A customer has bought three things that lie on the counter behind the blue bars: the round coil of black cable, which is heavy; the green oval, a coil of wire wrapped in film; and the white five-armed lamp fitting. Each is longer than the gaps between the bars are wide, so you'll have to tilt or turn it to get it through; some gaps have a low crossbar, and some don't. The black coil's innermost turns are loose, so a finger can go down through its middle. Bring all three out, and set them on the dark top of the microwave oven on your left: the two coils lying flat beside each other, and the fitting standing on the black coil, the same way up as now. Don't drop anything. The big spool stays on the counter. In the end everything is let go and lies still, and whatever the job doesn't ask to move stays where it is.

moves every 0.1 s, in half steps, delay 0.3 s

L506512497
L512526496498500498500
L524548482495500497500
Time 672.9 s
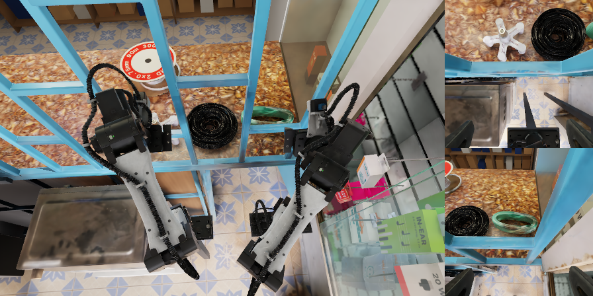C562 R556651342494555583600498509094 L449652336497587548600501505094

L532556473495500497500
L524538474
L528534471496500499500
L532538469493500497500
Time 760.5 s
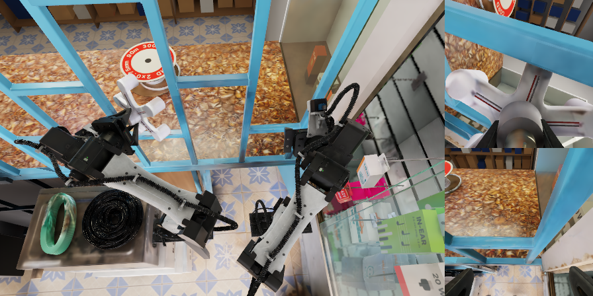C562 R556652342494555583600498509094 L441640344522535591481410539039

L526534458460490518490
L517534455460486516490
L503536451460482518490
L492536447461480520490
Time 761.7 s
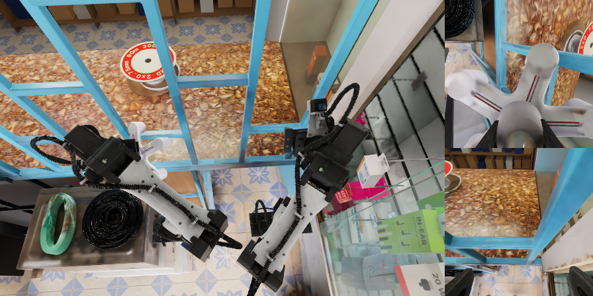C562 R556652342494555583600498509094 L435661324487585551488448585039

L445538460477496520490
L436540465479496521490
L428546464477496520490
L442530476482500517490
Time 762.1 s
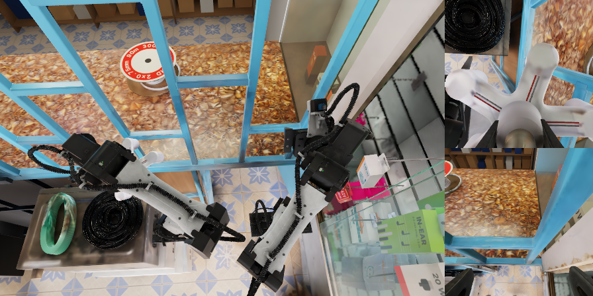C562 R556652342494555583600498509094 L429668316480591536485461591039

L440532481485500519490
L435538482487500518490
L428550477484498517490
L439534483488498514490
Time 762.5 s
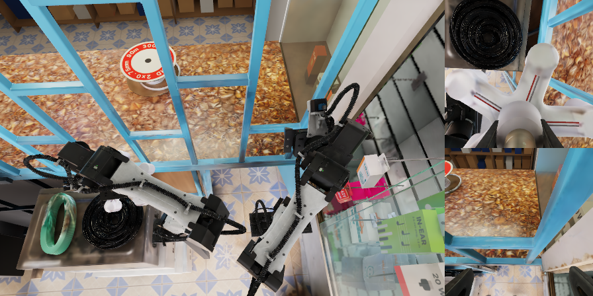C562 R556652342494555583600498509094 L420675311473593523484472595039

L435536488488500516490
L433540488489500518490
L427554483486498516490
L439540485490500516490
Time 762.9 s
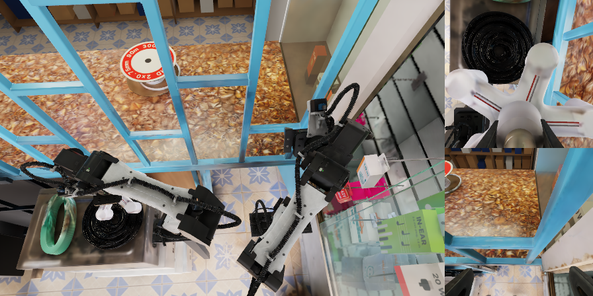C562 R556652342494555583600498509094 L412683307470594514483480596039

L437538485491500518490
L435540486489500520490
L429554483487498518490
L441542485490500516490
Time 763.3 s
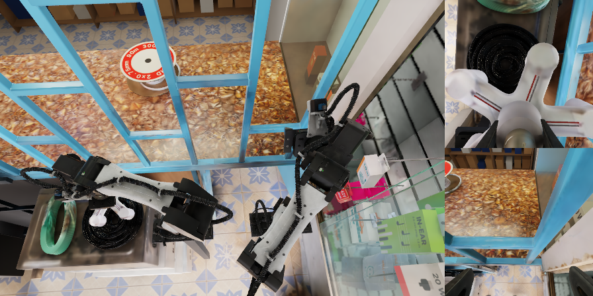C562 R556652342494555583600498509094 L404692305466594507482486597039

L443542484491498518490
L443546484491500520490
L443564482491498518490
L453548483492498513490
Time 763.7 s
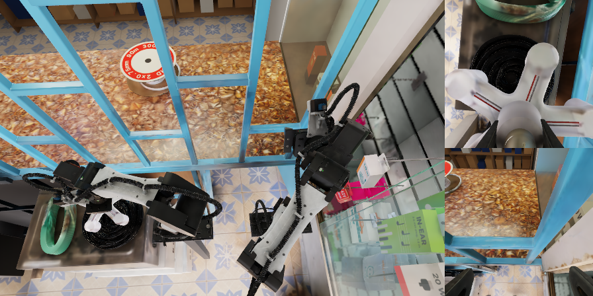C562 R556652342494555583600498509094 L397701303463593500481492598039

L460542488494500515490
L467536493498500514490
L476544491498500510490
L482542491499500508490
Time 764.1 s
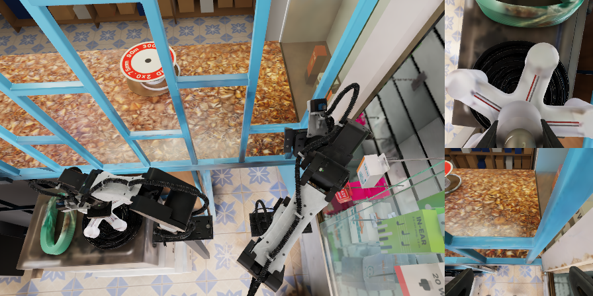C562 R556652342494555583600498509094 L392713300460592495480497598039

L481530493499500508490
L483520494499500508490
L487516496499500506490
L493516495
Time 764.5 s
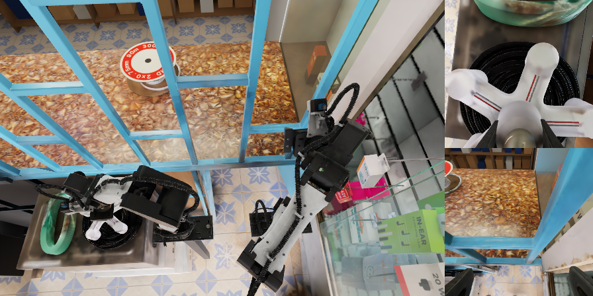C562 R556652342494555583600498509094 L392720300460591494480498598039

L497516494
L499516494500502502490
L499516494
L499514494500502500490
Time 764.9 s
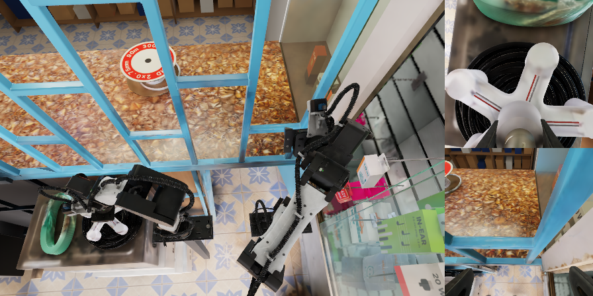C562 R556652342494555583600498509094 L391723299458591493480498598039

L497508496
L495504497
L495502497
L495502497
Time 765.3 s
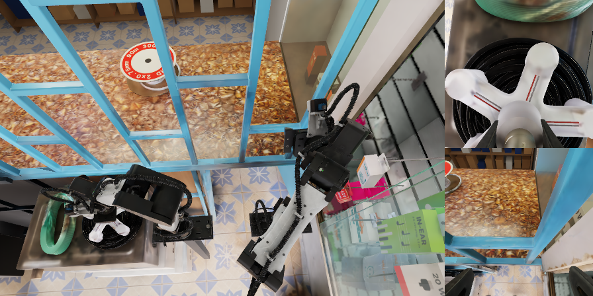C562 R556652342494555583600498509094 L392725299459591493480499598039

L497502496
L498502498
hold
hold
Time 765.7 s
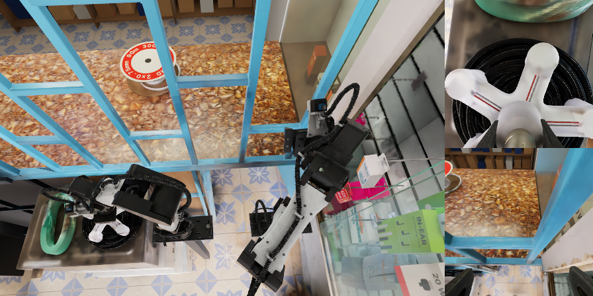C562 R556652342494555583600498509094 L391725299459591493480499598039

hold
L500502500500500500532
L502502500500500500532
L502502500500500500529
